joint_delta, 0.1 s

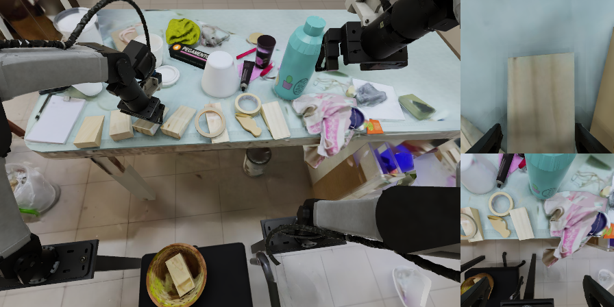R joints -13 77 97 -85 -5 -11, 270 -357 298, 43 -1 -90, -2 -100 0, 93. L joints -30 123 91 -48 -1 -4, 384 92 23, 15 -6 -99, -43 -90 -1, 71. Camera -43 -80 580, 45 -10 -89, -12 -99 6

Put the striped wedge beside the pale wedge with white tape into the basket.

R500500500500500500501 L500501496502504501497
